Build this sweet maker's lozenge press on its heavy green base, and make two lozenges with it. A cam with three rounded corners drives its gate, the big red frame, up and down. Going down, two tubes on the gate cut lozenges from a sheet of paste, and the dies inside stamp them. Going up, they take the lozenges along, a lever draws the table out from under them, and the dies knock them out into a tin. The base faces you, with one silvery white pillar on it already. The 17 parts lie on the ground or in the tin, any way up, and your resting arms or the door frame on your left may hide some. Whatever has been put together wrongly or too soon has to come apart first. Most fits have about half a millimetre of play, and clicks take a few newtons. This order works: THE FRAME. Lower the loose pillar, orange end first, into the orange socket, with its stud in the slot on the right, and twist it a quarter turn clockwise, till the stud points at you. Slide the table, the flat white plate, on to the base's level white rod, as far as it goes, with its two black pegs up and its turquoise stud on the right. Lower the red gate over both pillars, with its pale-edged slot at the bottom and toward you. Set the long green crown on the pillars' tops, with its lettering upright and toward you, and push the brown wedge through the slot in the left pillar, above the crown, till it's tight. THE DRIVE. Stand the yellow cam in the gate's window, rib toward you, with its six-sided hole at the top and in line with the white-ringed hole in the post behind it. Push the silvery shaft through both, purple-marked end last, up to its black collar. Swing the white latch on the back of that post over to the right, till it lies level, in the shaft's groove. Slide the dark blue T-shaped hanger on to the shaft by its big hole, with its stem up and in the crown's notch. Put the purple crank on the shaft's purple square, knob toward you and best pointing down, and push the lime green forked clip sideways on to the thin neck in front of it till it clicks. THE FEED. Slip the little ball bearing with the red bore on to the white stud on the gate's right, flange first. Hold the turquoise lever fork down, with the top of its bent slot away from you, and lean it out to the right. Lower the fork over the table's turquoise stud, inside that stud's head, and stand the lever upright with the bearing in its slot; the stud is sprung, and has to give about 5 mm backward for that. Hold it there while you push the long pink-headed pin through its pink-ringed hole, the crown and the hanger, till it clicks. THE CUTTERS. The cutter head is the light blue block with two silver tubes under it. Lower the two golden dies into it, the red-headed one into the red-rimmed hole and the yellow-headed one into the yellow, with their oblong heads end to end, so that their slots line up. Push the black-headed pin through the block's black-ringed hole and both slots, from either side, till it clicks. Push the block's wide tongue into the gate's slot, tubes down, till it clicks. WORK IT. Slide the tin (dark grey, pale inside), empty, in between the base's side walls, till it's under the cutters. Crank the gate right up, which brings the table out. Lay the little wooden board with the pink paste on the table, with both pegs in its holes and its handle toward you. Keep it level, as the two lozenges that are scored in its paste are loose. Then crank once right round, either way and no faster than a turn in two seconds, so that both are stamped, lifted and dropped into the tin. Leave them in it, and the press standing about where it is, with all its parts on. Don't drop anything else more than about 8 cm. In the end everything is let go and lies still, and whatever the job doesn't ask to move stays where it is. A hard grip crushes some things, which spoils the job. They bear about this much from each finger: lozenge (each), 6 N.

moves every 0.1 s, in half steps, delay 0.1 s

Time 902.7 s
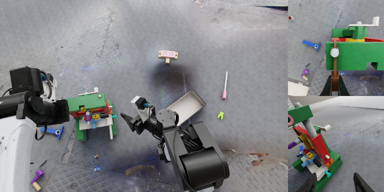C568 R484681310422526556561520576063 L433655296496597522599501516011

L496488522510500501490
L496488522510500501490
L496488522510500501490
L496488520510500501490
L496488520510500501490
L496490520510500501490
L496490520510500501490
L496490520510500501490
L496490520510500501490
L496490520510500501490
L498490520510500501490
L496492520510500501490
L497492518508500500490
L497494518508500500490
L497496518508500500490
L497498518508500500490
L498500516506500500490
L499498518508500500490
L498498520508500500490
L498496522510500501490
L497494524510500501490
L498494522511500499490
L498494522511500499490
L498496522510500501490
L498496522510500501490
L498496522510500501490
L498496522510500501490
L498496522511500499490
L498496522511500499490
L498496522510500501490
L498494522510500501490
L498494522510500501490
L498496522510500501490
L498496522511500499490
L498496522511500499490
L498498522510500501490
L498500522510500501490
L498502522510500501490
L498500522511500499490
L498500522511500499490
L498500522510500501490
L498500522510500501490
L498500522510500501490
L498500522510500501490
L498500522510500501490
L498500522510500501490
L498500522510500501490
L498500522510500501490
L498500522510500501490
L498500522511500499490
L498500522511500499490
L497502518510500501490
L498504514508500500490
L499506510508500500490
L500508506508500500490
L500508506508500500490
L500508506506500500490
L500506508506500500490
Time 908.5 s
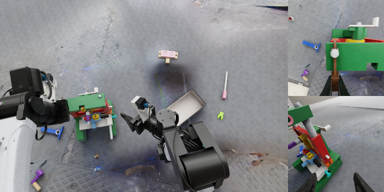C568 R484681310422526556561520576063 L433655297495597523599501516011

L499504512506500500490
L498504516508500500490
L498502522508500500490
L498502522508500500490
L498502520508500500490
L498502520508500500490
L498502520508500500490
L498502520508500500490
L498502520508500500490
L498502520508500500490
L498502520508500500490
L498502520508500500490
L496502520508500500490
L498502520508500500490
L498502520508500500490
L498502520508500500490
L498506516508500500490
L499508512506500500490
L499510510506500500490
L500514508507500498490
L499512512506500500490
L498510516506500500490
L499508518506500500490
L498506522508500500490
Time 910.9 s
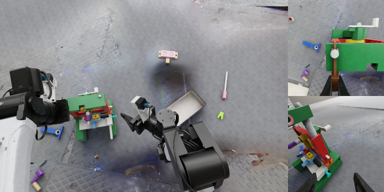C568 R484681310422526556561520576063 L433655297495597523599501516011

L498506522508500500490
L498506522508500500490
L498506522506500500490
L498506522508500500490
L498506522508500500490
L498506522508500500490
L498506520508500500490
L498506522508500500490
L498506520506500500490
L496506522508500500490
L498506520508500500490
L498506520506500500490
L498506520506500500490
L498504516506500500526
L499500510504500499526
L500500500500500500520
L511532441472500496500
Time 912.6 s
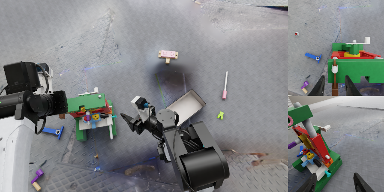C568 R484681310422526556561520576063 L432649307493591540599501516036

L516558409454498493500
L516564401450498492500
L516564401450498492500
L516564401450498492500
L516564401450498492500
L516564401450498492500
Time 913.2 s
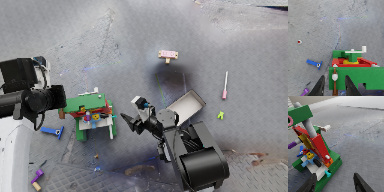C568 R484681310422526556561520576063 L431647310493589545599501515036

L515560404452498493500
L513546416459498492500
L512532430466498495500
L510524443473500494500
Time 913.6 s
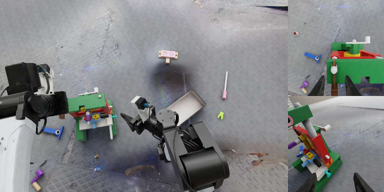C568 R484681310422526556561520576063 L432652304494593536599500516036

L507520452476500495500
L507516460482500497500
L506512471487500496500
L504508480490500497500
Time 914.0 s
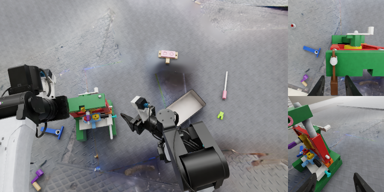C568 R484681310422526556561520576063 L433654300495596528599500516036

L501500490
hold
L501496502
L500496506
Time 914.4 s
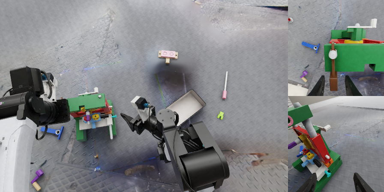C568 R484681310422526556561520576063 L434655297496597524599500516036

L500496506
L500496506
L498496506
L498496506
L498496506
L500496506
L499498504
L499500504
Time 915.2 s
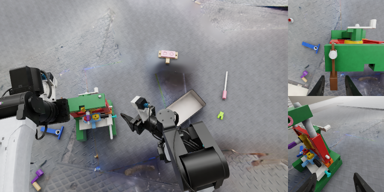C568 R484681310422526556561520576063 L434655297496597524599500516036

hold
hold
hold
hold
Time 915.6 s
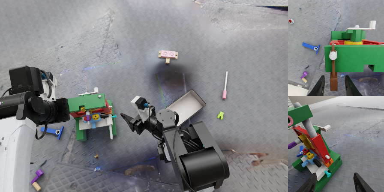C568 R484681310422526556561520576063 L434654298496597525599500516036

hold
L500482492
L501462484
L501444475498500501500
L503436468
L493448459494486500500
L483460451496470499500
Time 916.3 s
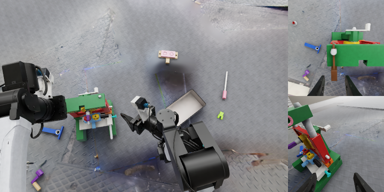C568 R484681310422526556561520576063 L434648298496596526599500516036

L467480447496456499500
L453492445498448499500
L444516447498444499500
L440536449499442502500
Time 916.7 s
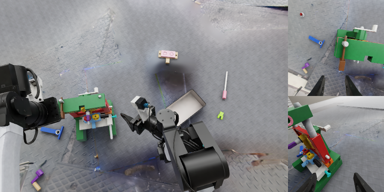C568 R484681310422526556561520576063 L429646292492597524594500533036

L438552463501446502500
L437556474505448504500
L444544484507458504500
L446548491509460505500
